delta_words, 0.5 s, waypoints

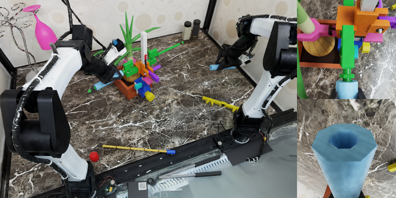R 318 618 684, -39 91 13, 14 19 -97, 23. L -120 531 541, 51 76 41, 64 -2 -77, 23. Camera 730, 0 78 62, 100 0 0

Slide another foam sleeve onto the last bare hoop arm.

R left 72 up 67 away 78 tipaway 12 ccw 20 tipleft 5 close 23 L right 0 close 23
